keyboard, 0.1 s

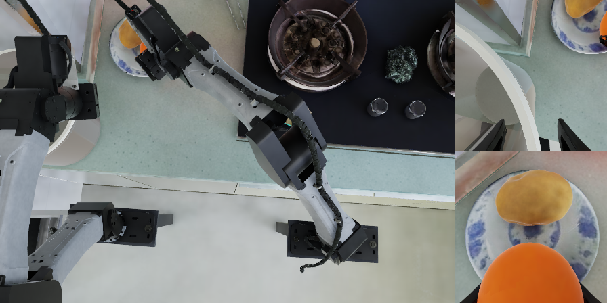R -167 756 375, -40 81 42, 73 0 68, 73. L -302 651 224, -18 91 37, 98 16 10, 56. Camera 816, 0 98 18, 100 0 0

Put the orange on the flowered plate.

R> a1 f3 w1 x7 L> x1
